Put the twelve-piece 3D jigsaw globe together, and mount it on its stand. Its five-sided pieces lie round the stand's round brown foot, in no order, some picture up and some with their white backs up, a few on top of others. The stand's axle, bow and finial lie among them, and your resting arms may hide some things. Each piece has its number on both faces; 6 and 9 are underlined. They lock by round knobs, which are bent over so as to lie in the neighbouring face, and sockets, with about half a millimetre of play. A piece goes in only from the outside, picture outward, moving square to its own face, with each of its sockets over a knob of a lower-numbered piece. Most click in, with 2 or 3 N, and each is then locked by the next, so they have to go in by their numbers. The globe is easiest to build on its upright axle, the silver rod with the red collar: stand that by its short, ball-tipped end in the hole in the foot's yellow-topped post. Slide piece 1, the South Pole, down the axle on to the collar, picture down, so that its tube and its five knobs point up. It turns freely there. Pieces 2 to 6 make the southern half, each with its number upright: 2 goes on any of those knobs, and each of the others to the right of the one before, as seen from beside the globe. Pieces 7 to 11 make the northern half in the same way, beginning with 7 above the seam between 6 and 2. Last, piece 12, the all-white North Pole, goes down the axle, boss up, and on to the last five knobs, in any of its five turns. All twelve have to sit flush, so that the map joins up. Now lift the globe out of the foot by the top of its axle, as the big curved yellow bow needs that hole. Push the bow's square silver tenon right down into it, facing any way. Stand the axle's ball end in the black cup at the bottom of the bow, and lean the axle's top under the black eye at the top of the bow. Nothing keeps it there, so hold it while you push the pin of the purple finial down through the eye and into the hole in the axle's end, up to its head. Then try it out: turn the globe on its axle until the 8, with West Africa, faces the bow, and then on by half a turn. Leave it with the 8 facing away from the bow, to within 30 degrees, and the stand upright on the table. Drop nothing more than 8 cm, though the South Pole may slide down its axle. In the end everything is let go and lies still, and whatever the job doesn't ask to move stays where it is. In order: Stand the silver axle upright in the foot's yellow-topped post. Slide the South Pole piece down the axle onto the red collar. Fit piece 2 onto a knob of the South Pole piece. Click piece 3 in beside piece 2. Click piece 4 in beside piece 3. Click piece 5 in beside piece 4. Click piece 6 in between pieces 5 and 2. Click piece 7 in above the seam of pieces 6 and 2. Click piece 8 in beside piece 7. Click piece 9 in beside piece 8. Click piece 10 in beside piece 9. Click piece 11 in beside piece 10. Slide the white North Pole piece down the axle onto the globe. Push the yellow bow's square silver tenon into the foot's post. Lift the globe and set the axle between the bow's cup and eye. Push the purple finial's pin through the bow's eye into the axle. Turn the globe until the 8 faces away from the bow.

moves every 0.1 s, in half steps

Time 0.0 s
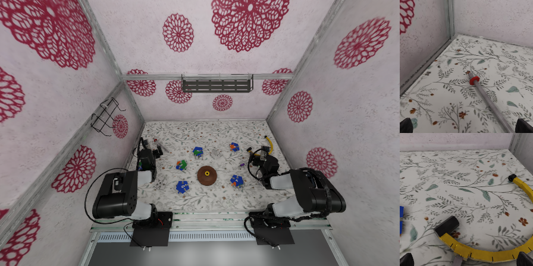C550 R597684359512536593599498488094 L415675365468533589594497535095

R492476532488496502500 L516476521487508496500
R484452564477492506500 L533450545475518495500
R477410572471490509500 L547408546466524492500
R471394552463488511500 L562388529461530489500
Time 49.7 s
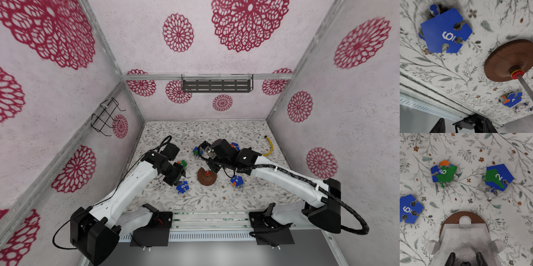C550 R508652326453579539564500577020 L476666307541591496550481584036

R500504498
hold
R500494498
R500492498
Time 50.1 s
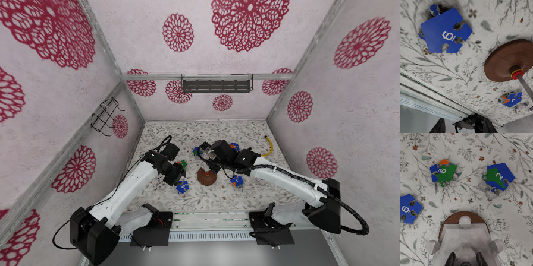C550 R508653327453579539564500577020 L476666307541591496550481584036

R500492498
R500492498
R500494498
hold
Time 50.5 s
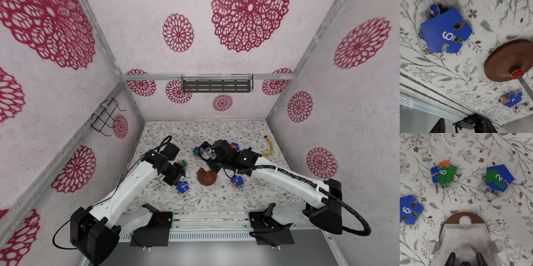C550 R508652326453578540564500577020 L476666307541591496550481584036

hold
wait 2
R500514498
R500528500
R500540500
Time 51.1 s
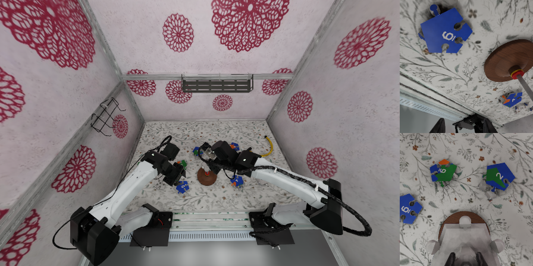C550 R509654326453578540564500577020 L476666307541591496550481584036

R498542500
R496542501
R498544500
R498530500
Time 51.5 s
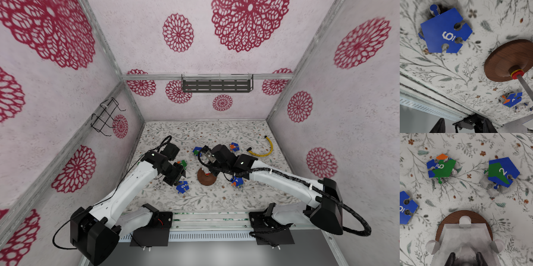C550 R509661326452578540564500577020 L476666307541591496550481584036

R498518502
R498506502500500500518
R498506502500500500518
R498506500500500498515
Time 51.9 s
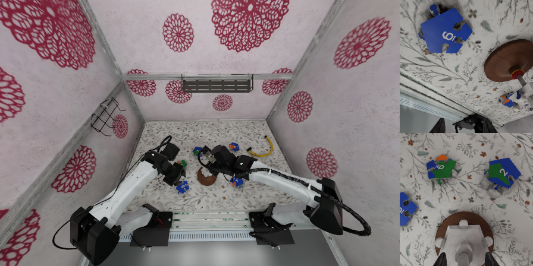C550 R508661327452577541564500577036 L476666307541591496550481584036

R500508498
R502510498
R502510500
R521474480497500496509
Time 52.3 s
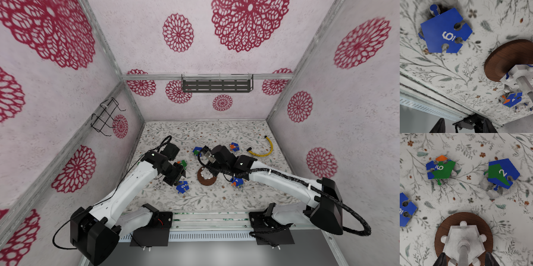C550 R509661327452578541564500576038 L476666307541591496550481584036

R541440460497498496509
R548400454497498496513
R545364457500498500509
R527358479500498498513
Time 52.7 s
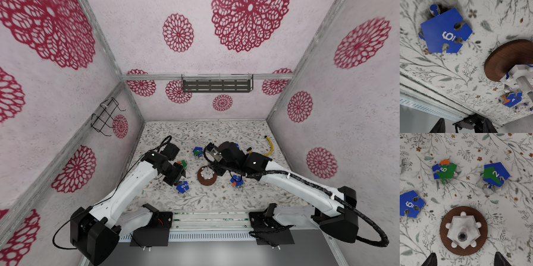C550 R513645323450576542564500577055 L476666307541591496550481584036

R519380490494498491509
R509428504491496483513
R502470512488494478509
R494516532484492470513
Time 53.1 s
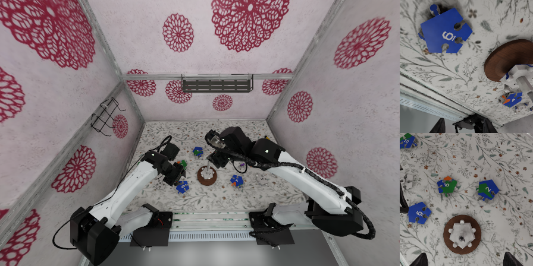C550 R512628325450575543564499577069 L476666307541591496550481584036

R484530546482488471508
R476540557483486475513
R477546559483484477509
R479548553484482479505
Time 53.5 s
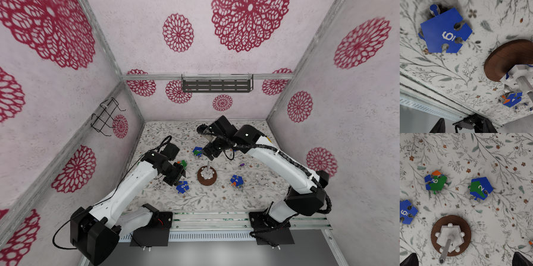C550 R508634337460584537562494579085 L476666307541591496550481584036

R481550552485480483509
R483554550483480485509
R487556549483482485505
R489560549483482487500
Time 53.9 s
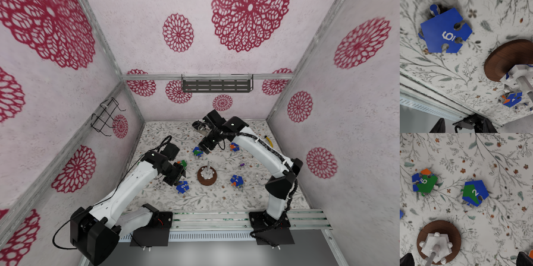C550 R505641349464588531557494582093 L476666307541591496550481584036

R492566546481482487500
R496568543482482489500
R497574539482484491500
R500582533482484491500
